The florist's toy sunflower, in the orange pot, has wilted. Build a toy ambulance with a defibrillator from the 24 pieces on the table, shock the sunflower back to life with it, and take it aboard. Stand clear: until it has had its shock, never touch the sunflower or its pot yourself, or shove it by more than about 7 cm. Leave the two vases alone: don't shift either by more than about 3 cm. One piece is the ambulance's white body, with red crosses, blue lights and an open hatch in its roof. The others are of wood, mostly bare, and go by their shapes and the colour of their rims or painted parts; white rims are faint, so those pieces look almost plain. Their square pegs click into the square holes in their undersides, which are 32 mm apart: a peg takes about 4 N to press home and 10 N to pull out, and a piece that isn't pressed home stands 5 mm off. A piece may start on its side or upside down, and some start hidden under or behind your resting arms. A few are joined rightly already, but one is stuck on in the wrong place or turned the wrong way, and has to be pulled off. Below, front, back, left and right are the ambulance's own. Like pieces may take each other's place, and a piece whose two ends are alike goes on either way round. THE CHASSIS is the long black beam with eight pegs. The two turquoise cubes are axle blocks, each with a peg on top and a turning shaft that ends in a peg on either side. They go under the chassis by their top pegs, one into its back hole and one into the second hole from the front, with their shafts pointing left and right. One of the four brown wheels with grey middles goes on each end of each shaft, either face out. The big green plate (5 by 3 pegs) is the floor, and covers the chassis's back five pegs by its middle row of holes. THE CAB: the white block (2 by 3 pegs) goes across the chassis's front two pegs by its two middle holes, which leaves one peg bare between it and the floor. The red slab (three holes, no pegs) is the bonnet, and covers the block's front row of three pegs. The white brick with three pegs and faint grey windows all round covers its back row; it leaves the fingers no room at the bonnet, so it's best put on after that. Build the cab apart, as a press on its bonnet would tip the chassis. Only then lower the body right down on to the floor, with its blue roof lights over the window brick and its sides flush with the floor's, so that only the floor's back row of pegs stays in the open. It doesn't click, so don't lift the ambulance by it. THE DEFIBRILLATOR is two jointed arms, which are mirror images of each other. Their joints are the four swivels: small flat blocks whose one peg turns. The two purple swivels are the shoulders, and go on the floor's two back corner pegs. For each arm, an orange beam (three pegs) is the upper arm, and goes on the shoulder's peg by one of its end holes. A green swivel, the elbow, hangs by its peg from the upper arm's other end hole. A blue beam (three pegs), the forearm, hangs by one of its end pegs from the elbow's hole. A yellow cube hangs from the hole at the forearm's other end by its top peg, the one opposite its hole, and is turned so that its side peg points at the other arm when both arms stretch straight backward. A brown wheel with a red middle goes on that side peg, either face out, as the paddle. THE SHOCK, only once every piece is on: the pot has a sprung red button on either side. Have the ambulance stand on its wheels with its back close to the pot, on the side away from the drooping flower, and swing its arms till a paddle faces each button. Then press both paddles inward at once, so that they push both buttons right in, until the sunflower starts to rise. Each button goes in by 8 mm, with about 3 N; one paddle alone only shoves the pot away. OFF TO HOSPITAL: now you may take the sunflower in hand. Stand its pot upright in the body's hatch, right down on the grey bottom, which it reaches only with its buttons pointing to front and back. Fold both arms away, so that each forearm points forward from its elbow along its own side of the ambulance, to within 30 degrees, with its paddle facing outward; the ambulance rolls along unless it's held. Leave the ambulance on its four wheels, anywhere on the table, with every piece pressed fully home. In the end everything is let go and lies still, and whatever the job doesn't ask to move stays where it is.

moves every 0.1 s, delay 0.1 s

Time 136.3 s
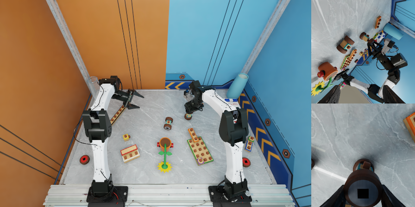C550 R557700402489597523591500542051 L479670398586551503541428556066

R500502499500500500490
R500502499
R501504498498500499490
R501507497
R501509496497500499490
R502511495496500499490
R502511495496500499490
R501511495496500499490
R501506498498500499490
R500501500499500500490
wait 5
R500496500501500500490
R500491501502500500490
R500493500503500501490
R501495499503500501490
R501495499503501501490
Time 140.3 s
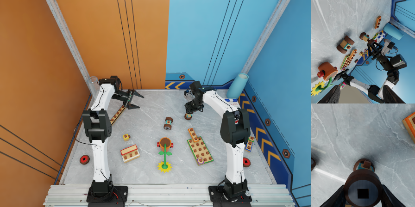C550 R557699402488596525591500542051 L479670398586551503541428556066

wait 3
R500500501499500499490
hold
R500500502498501498490
hold
hold
R501507499497500498490
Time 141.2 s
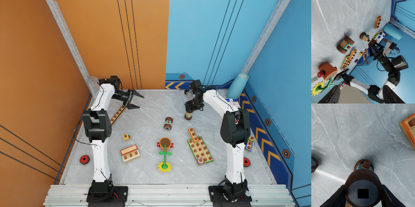C550 R556697403488596526591500541051 L479670398586551503541428556066

R502509497497500498490
R501509499498500498490
R501509499
R501509499
R501509499
R501509499
R501509499
R501509499
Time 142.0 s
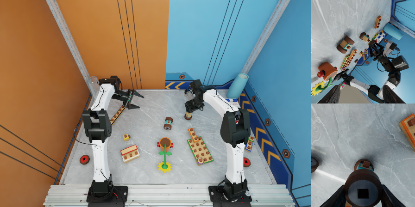C550 R557696403488596526591500541051 L479670398586551503541428556066

R500509499
R500509499
R500508499
R500506499
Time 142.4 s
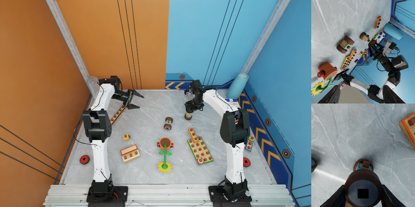C550 R557697403489596525591499541051 L479670398586551503541428556066

R500505499
R500505499
R500505499
R500504500
R500503500
hold
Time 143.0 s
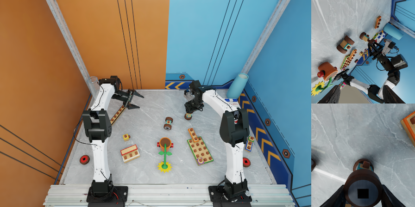C550 R557699402490596524591499541051 L479670398586551503541428556066

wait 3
R500501500499500500490
R500503500
R500506499
R500506499498500500490
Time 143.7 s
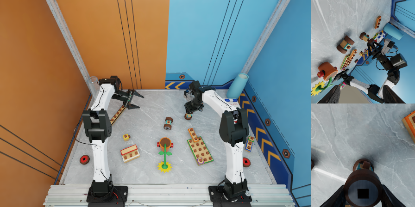C550 R557700402490597523591500541051 L479670398586551503541428556066

R501507499
R501509498497500499490
R501511496497500499490
R502513495496500499490
R502513495496500499490
R502513495496500499490
R501508498497500499490
R500503500499500500490
R501503500
R501503500
R501503500
R500503500
R500503500
R501503500
R500503500
R501503500
R501503500
R501503500
R500503500
R501503500
R500503500
R500503500
R501503500
R500503500
R500503500
R501503500
R500503500
R501503500
R500503500
R500503500
R501503500
R501503500
R500503500
R500498500500500500490
R500493501502500500490
R500493500502500501490
R500494500
R500494500
R500494500
R500494500
R500494500
R500494500
R500494500
R500494500
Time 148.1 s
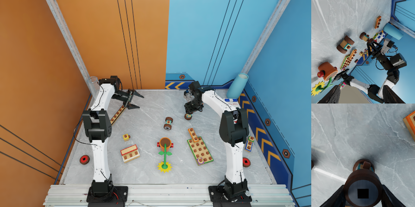C550 R557700402490597524591500541051 L479670398586551503541428556066

R500494500
R500494500
R500494500
R500495501
R500495500
R500495500
R500495500
R500495501
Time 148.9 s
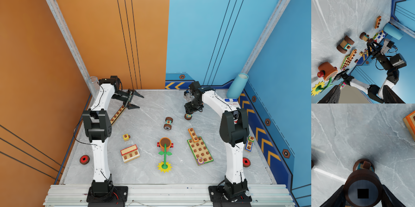C550 R557700402490597524591500541051 L479670398586551503541428556066

R500495501
R500495501
R500495501
R500496501
R500496501
R500496501
R500496501
R500496501
R500496501
R500496501
R500497501
hold
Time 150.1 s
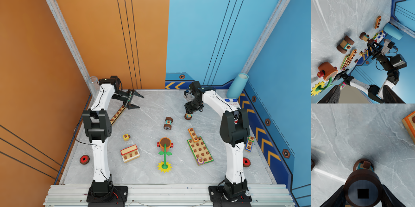C550 R557699402489596525591499541051 L479670398586551503541428556066

hold
R499499501
R499499502499501500490
R499499502
R499499502
R499503501
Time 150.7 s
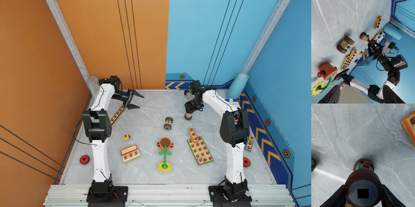C550 R557698403489596525591499541051 L479670398586551503541428556066

R500505500
R500505501
R500505501
R500506501
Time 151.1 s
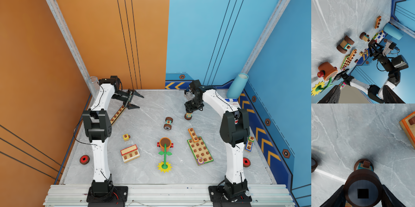C550 R557697403489596525592500540051 L479670398586551503541428556066

R500507500
R500507500
R500508500
R500508500
R501508500
R501508500
R500508500
R500507500
R500507500
R501508500
R500507500
R500508500
R500508500
R500507500
R500508500
R500508500
R500508500
R500507500
R500507500
R500507500
R500507500
R500507500
R500506499
R500505500
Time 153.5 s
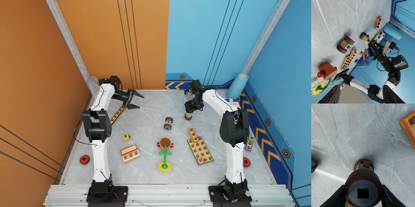C550 R557698403489596525592500540051 L479670398586551503541428556066

R500502500
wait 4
R500504500
R500505500
R500507499499500499490
R500509499
R500510499498500499490
R501510499
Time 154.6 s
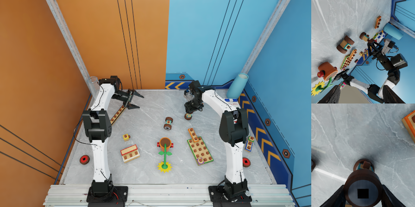C550 R557699402490597523592500540051 L479670398586551503541428556066

R501511498498500499490
R501512497
R501514496497500499490
R502516495496500498490
R502516495496500498490
R502515495496500498490
R501510497498500499490
R500506500499500499490
R500506500
R500506500
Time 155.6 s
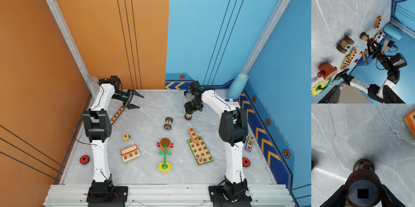C550 R557700402490597523592500540051 L479670398586551503541428556066

R501506499
R501506498
R501506498
R501506498
R501506498
R501506498
R501506498
R501506499
R501506498
R501506499
R501506498
R501505498
R501506498
R501506498
R501506498
R501506498
R501506498
R501506498
R501505498
R501505498
R500500499500500500490
R500495500501500500490
R500493499502500501490
R501491499503500501490
R501493497503500501490
R502494496503500501490
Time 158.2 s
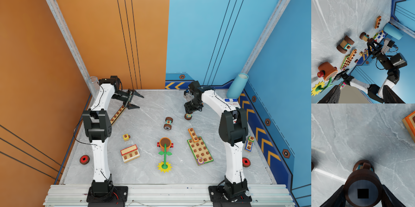C550 R557700403490596524592500540051 L479670398586551503541428556066

R502495496
R502495496
R502494496
R501495496
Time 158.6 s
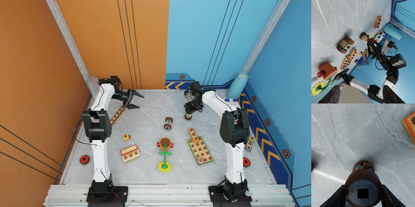C550 R557700403489596526592499540051 L479670398586551503541428556066

R502495496
R502495496
R502495496
R502495496
R502495496
R502495496
R501493498
R500491499501501500490
R501492498500501500490
R501494496498502500490
R501494496
R501494496
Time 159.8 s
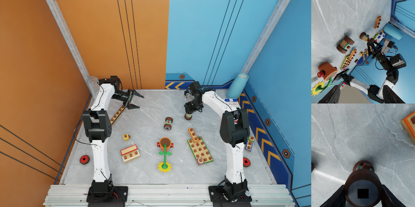C550 R557700403489596526592500539051 L479670398586551503541428556066

R501494496
R501494496
R501494496
R501494496
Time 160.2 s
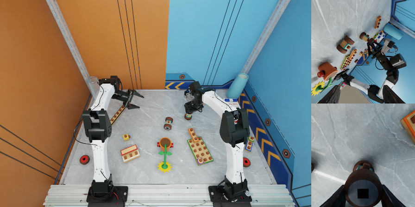C550 R557700403490596526592500539051 L479670398586551503541428556066

R501494497
R500494499
R499494501
R499494503
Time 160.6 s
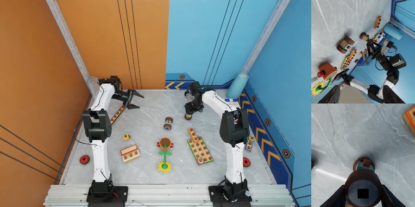C550 R557700401490597523592500538051 L479670398586551503541428556066

R499494504
R499494504
R499494505503500501490
R498494505503500501490
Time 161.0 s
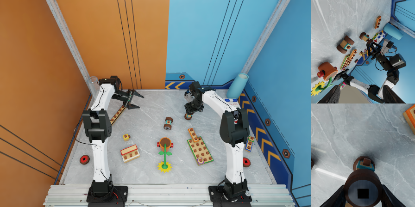C550 R557700401490597522592500538051 L479670398586551503541428556066

R499494505503500501490
R499494505503500501490
R499494505503500501490
R498494505503500501490
R498494505503500501490
R499494505503500501490
R499494505503500501490
R498494505503500501490
R499494505503500501490
R499494505503500501490
R498494505503500501490
R498494505503500501490
R499494505503500501490
R499492504503499501490
R500491502503498501490
R499493504503496500490
R499495506503494500490
R499495505503495501490
R499494506503496501490
R499495505503497501490
R499495505503498501490
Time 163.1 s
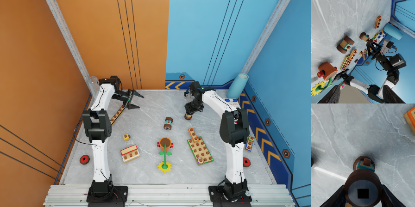C550 R557700401491597522591500541051 L479670398586551503541428556066

R499494505503498501490
R499494505503498501490
R499494505503498501490
R499495506503498501490
R499495505503498501490
R499495505503499502490
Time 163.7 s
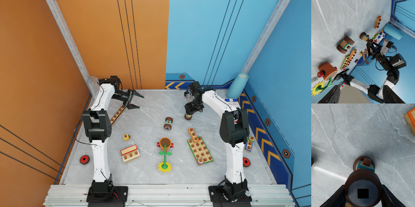C550 R557700401491597522591499541051 L479670398586551503541428556066

R499495505503499502490
R499495505503499502490
R498494505503499502490
R498495505503499502490
R498495505503499502490
R498495505503499502490
R498495505503499502490
R498495505503499502490
R498495505503499502490
R498495504
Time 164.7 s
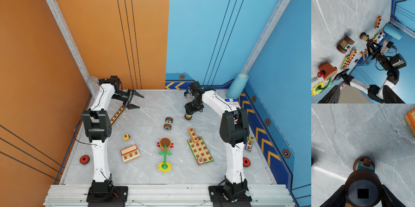C550 R557700401490597523591499542051 L479670398586551503541428556066

R498496503
R499496501
R499496500
R500496500
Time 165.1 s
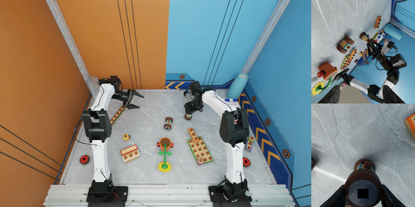C550 R556700402489596524590500543051 L479670398586551503541428556066

R500497500
R500497500
R500497499
R501497499500501500490
R503497499500502500490
R503497499
R502497499
R502497499
R502497499
R502497499
R502497499
R502497499
R502497499
R502497499
R502497499
R502497499
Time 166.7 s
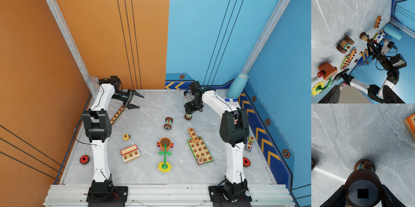C550 R556700402489596524591500542051 L479670398586551503541428556066

R501498499
R501497499
R500497499
R500497499
R500497500
R500497500
R500497500
R500497500
R500497500
R500497500
R500497500
R500497500
R500497500
R500497500
hold
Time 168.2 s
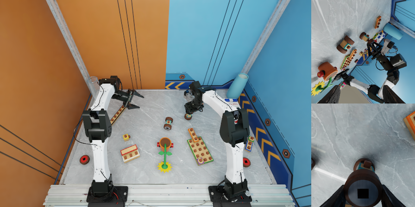C550 R557699402489596524591500542051 L479670398586551503541428556066

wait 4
R500504500
R500507500499500499490
R500509499498500499490
R500512499
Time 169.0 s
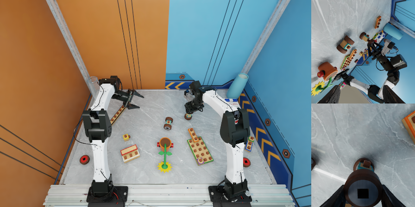C550 R557699402489596524591500542051 L479670398586551503541428556066

R501515498497500499490
R501517497496500499490
R501520496495500499490
R501522494494500499490
R501521494494500499490
R501521494494500499490
R500516497496500499490
R499511500498500500490
R499511500
R500512500
R499512500
R499512500
R499512500
R499511500
R499512500
R499511500
R499511500
R499511500
R499511500
R499511500
R499511500
R500511500
R500510500
R500508500
R499508500
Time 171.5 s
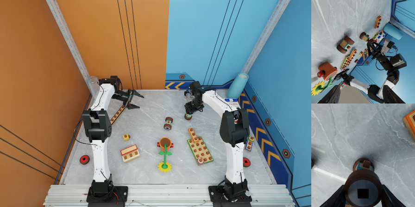C550 R557700402490597524591500541051 L479670398586551503541428556066

R499508500
R499507500
R499507500
R499507500
R499507500
R500507500
R500507500
R500506500
R499506499
R499500500500500500490
R500495500501500500490
R500495501
R500495501502500501490
R500495501
R500495501
R500495500
R500495499
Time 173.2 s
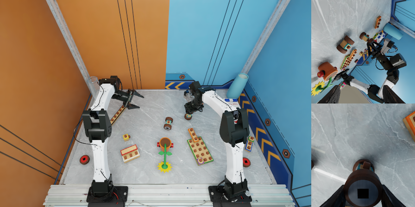C550 R557700402489596524591500541051 L479670398586551503541428556066

R500495499
R500495499
R500496499
R500495499
R500496499
R500496499
R500495499
R500496499
R500496499
R500496499
R500495499
R500496499
R500496499
R500496499
R500496499
R500496499
R500496499
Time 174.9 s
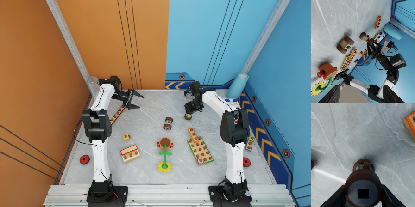C550 R557700402489596525591500541051 L479670398586551503541428556066

R500496499
R500496500
R500496500
R500496500
R500496500
R500496500
R500497500
R500499500
R500500499499500500490
R500502499
R501504498
R501507497498500499490
R501509496497500499490
R502511494496500499490
R502511495496500499490
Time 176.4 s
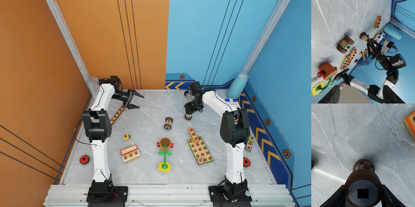C550 R557700402489596525591500541051 L479670398586551503541428556066

R502511495496500499490
R501506498497500499490
R500501500499500500490
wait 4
R500497500500500500490
R500493501502500500490
R500494501501500501490
R500495501
R500495501
R500495501
R500495501
R500495501
R500496501
R500496501
R500496501
R500496501
R500496501
R500496501
R500496501
R499496501
R499497501
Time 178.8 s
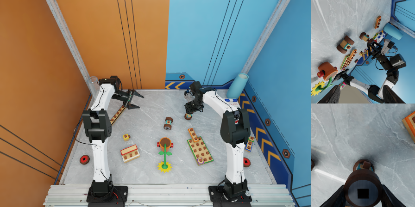C550 R557699402488596525591500541051 L479670398586551503541428556066

R499499501
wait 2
R499499501499500499490
R498500502
R498500502
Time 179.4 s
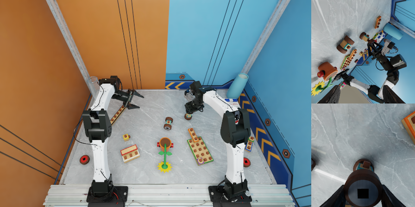C550 R557698403488596526591500541051 L479670398586551503541428556066

R499505500
R500509499497501498490
R500509499498501498490
R499509500
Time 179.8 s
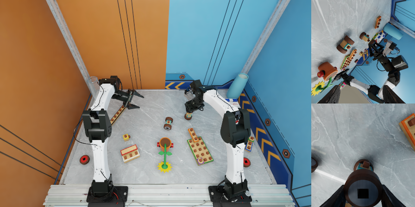C550 R557697403488596526591500541051 L479670398586551503541428556066

R500510500
R501510500
R501510501
R501510501
R501510501
R501510501
R500510500
R501510501
R501509501
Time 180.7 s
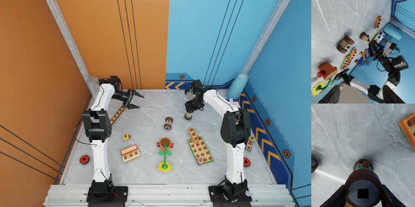C550 R557697403488596526591500540051 L479670398586551503541428556066

R501509501
R501509500
R501509501
R501509501
R501509500
R500509500
R500509500
R501509501
R501509501
R501509501
R500509500
R500509500
R501509500
R499509500
R498508499
R498508499
R498509499
R498509499
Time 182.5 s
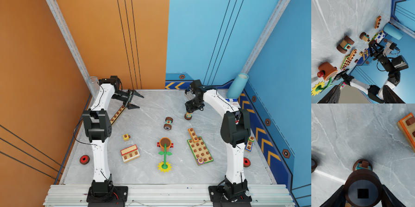C550 R557697403489596526592500540051 L479670398586551503541428556066

R498509499
R498509499
R498509499
R498508499
R498507499
R499505500
R500502500
hold
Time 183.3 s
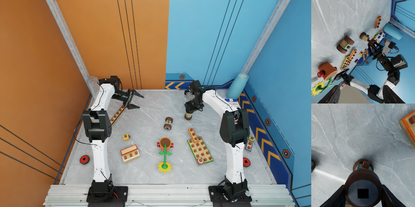C550 R557698403490596525592499540051 L479670398586551503541428556066

hold
hold
hold
hold
hold
hold
hold
hold
hold
hold
R499501500500499501490
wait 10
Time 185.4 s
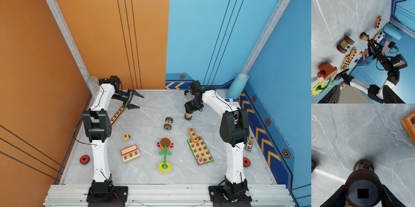C550 R557699403489596525592500540051 L479670398586551503541428556066

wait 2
R500502500
R500505500499500499490
R500507500
R501508500498500499490
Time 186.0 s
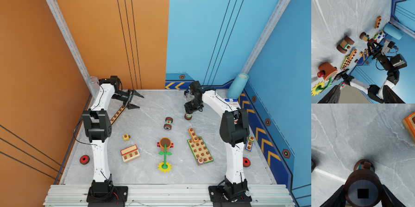C550 R556700402489596524591500541051 L479670398586551503541428556066

R501508499498500499490
R501510498497500499490
R502512496496500499490
R502514495495500498490
R502514495495500498490
R502514495495500498490
R501509498497501499490
R500504501498501499490
R501504500
R501504500
R501505498
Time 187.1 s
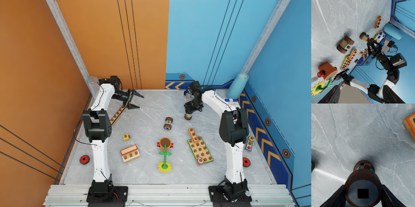C550 R556700403489596524591500541051 L479670398586551503541428556066

R501504498
R501505498
R501505498
R501505498
R501505498
R501505498
R501504498
R501504498
R501504498
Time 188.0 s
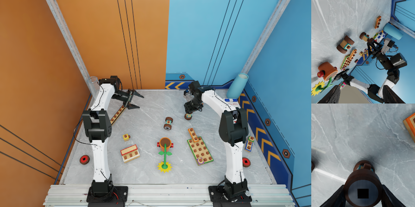C550 R556700403489596524591500541051 L479670398586551503541428556066

R501504498
R501504498
R501496498
R501489498499500500490
R501480499
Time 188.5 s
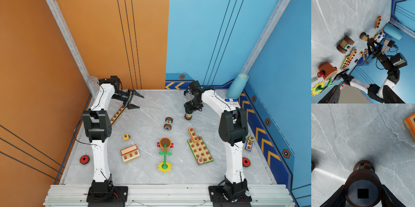C550 R556700403489597523591500541051 L479670398586551503541428556066

R501472499
R500467501
R500467500502500500490
R501477498
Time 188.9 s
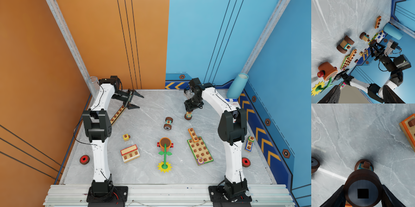C550 R556693404489597523591500541051 L479670398586551503541428556066

R502486497
R502492497
R501492499
R500490501
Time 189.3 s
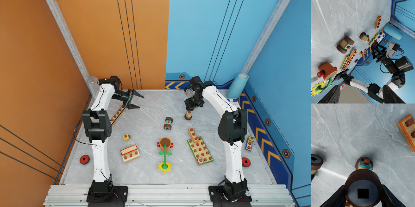C550 R556692403490597521591501541051 L479670398586551503541428556066

R500490501
R500490502503500501490
R500489502503500501490
R500490502503500501490
R500490502503500501490
R500490502503500501490
R500489502503500501490
R500490502503500501490
R500490502503500501490
R500490502503500501490
R500490502503500501490
R500490502503500501490
R499490501
R499490501
R499491501
R500490501
R500490501
R500491501
R499491501
R499490501
R499491501
R499490501
R502492495
R504493491
R505494488
